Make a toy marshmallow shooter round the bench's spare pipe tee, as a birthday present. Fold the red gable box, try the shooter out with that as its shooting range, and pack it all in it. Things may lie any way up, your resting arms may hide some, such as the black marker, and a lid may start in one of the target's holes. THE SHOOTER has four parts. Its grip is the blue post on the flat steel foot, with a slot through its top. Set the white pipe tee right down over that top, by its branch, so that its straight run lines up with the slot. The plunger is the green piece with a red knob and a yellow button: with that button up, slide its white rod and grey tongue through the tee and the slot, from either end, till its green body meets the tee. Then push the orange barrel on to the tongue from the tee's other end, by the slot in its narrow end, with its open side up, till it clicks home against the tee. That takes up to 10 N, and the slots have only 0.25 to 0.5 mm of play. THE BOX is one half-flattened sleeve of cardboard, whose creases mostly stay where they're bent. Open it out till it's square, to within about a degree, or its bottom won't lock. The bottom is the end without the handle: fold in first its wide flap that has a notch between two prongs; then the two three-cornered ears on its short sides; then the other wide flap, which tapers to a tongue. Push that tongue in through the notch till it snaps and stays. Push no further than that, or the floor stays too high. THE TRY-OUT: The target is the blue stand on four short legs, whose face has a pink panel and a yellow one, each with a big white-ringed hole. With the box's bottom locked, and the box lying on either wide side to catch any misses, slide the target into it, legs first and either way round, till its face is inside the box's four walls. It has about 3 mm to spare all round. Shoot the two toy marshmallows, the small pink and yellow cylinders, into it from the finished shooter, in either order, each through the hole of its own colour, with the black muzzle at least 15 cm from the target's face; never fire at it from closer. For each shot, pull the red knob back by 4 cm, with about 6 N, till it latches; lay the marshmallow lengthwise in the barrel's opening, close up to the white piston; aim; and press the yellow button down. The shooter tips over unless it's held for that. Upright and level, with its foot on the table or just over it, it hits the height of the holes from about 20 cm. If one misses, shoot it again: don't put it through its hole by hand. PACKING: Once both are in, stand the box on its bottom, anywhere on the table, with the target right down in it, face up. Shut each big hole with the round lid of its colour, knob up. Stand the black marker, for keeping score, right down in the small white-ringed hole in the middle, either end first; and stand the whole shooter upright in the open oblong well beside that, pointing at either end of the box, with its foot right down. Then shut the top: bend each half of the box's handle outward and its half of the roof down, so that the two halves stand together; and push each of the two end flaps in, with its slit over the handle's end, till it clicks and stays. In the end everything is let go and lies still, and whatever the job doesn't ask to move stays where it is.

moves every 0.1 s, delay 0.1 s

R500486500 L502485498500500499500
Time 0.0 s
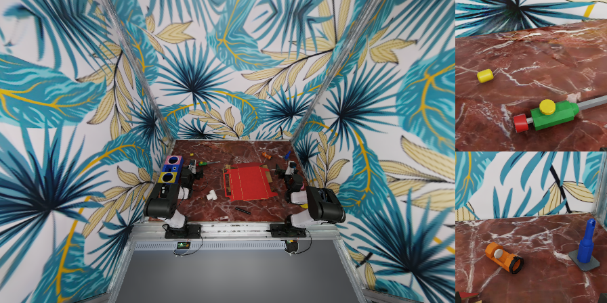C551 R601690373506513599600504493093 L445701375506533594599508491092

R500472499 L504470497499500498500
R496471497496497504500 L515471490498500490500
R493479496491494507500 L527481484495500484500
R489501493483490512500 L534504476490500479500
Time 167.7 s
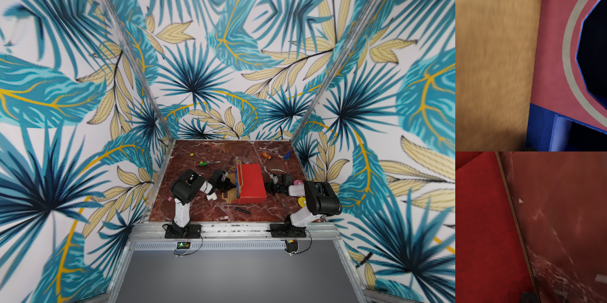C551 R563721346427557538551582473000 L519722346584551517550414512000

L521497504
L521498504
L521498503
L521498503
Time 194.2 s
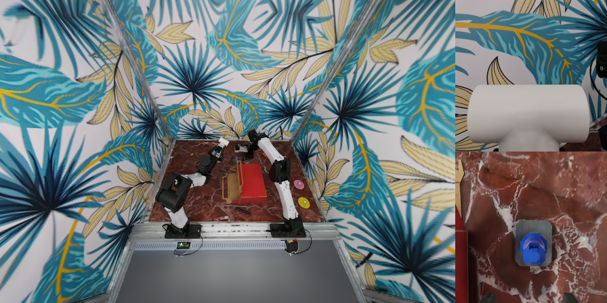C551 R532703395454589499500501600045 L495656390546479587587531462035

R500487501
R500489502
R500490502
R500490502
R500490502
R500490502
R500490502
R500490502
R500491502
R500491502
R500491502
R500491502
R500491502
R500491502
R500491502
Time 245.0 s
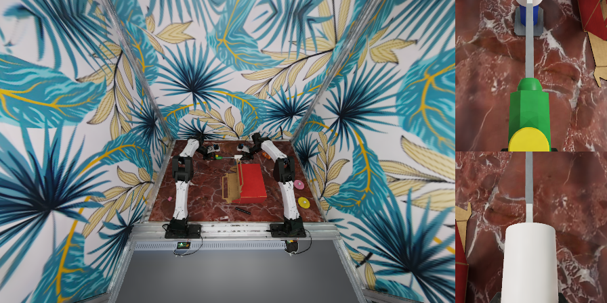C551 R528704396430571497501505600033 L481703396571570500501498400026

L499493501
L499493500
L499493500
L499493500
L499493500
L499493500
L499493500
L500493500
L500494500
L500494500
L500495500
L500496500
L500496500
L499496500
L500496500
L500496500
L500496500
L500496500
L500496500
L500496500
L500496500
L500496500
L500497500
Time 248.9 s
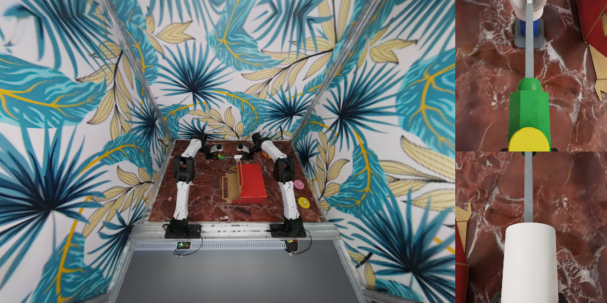C551 R528704396430571497501505600033 L486702396570571500501499400026

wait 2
L504500501
L508500501
L511499501500500498490
L513499501
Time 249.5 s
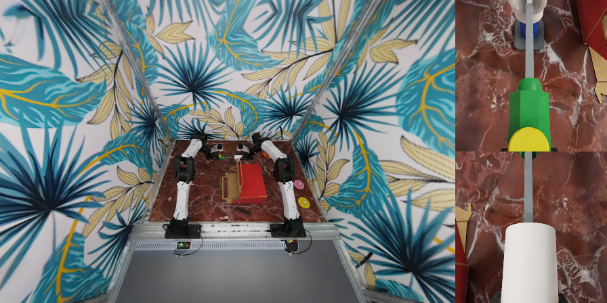C551 R528704396430571497501505600033 L487702396570571500501499400026

L513499501
L513499501
L514499501
L513499501
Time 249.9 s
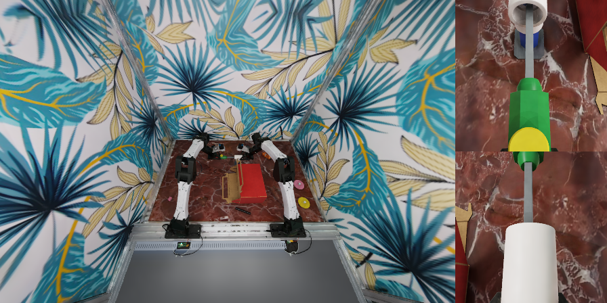C551 R528704396430571497501505600033 L491701396571571500501499400026

L513499501
L513499501
L510500501
L510500501
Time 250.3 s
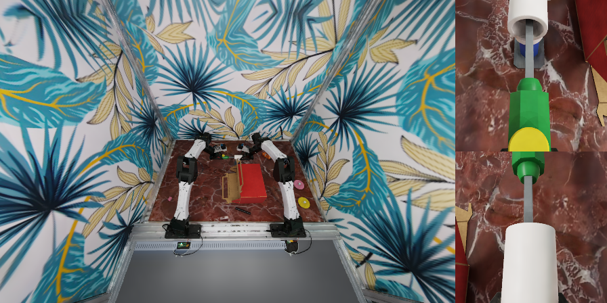C551 R528704396430571497501505600033 L494701396571570500501499400026

L510500501
L509500501
L510500501
L511500501501501499490
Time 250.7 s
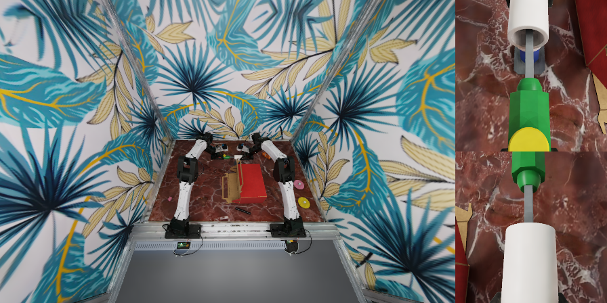C551 R528704396430571497501505600033 L496701396571570500502498400026

L511500501
L509500501
L506500501
L505500501
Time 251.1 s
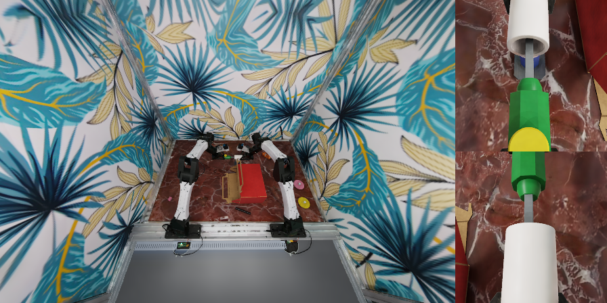C551 R528704396430571497501505600033 L498701396571570500501499400026

L504500501
L504500501
L504500501
L504500501
L504500501
L504500501
L503500501
L503500500
L502501500
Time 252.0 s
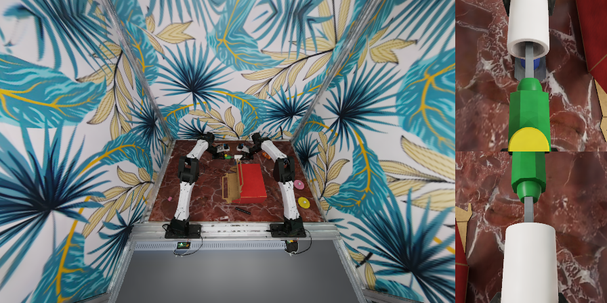C551 R528703396430571497501505600033 L498701396571571501501500400026

L502501500
L502501500
L502501500
L502501500
L502501500
L502501500
L502501500
L502501500
L505501500
L509501499
L512501499
L514501499
L514501499
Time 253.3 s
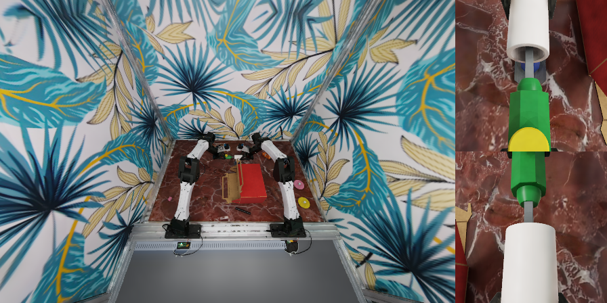C551 R527703396430571497501505600033 L500701396570571501501500400026

L514502499
L514503499498501497490
L515503499498501497490
L513503499498501497490
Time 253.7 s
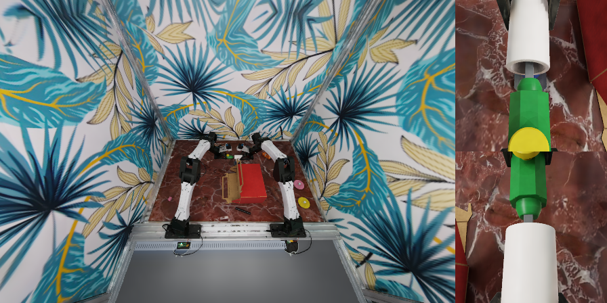C551 R527703396430571497501505600033 L503700396570572501501500400026

L513503499498501497490
L513503499498501497490
L513503499498501497490
L510503499498501497490
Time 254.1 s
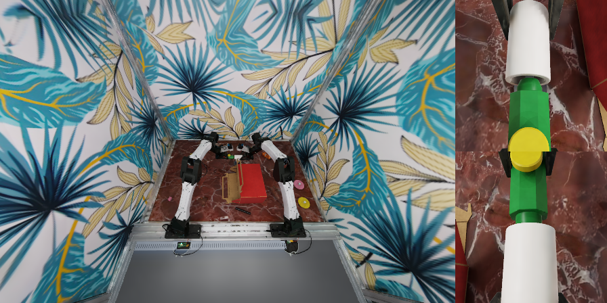C551 R527703396430571497501505600033 L505700396570572501501500400026

L507503499499501497490
L506503499499501497490
L506503499499501497490
L506503499499501497490
L506503499499501497490
L505503499498501497490
L505503499499501497490
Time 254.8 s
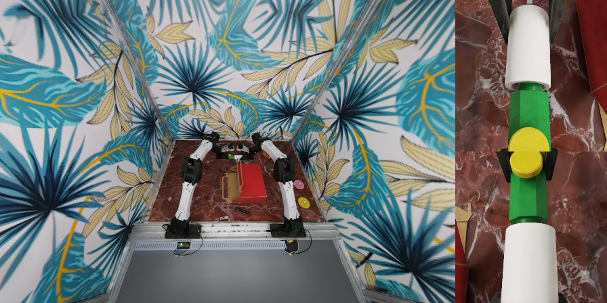C551 R527703396430571497501505600033 L506700396570572501501500400026

L504503499498501497490
L503503499498501497490
L502503498498501498490
L502502498
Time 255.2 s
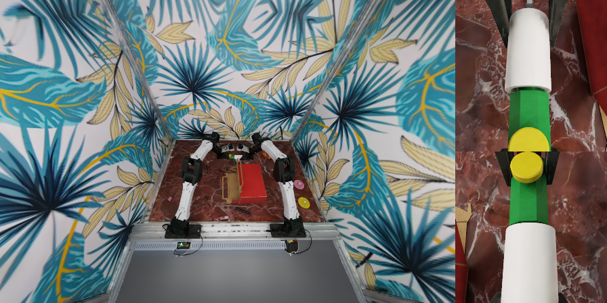C551 R527703396430571497501505600033 L507701396570571501501500400026

L502502498
L502502498
L502502498
L502502498
L501502498
L500502498
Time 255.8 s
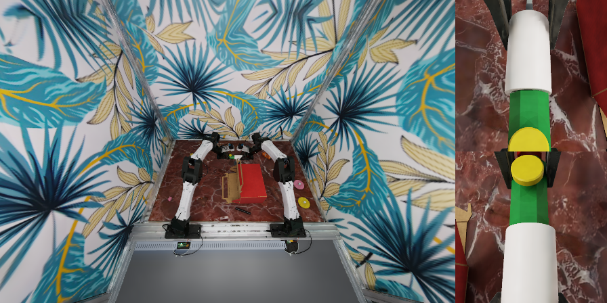C551 R527703396430571497501505600033 L507701396571571500500500400026

L500501498
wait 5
R500500500501500500526
R500500500501500500526
R500500500500500500522
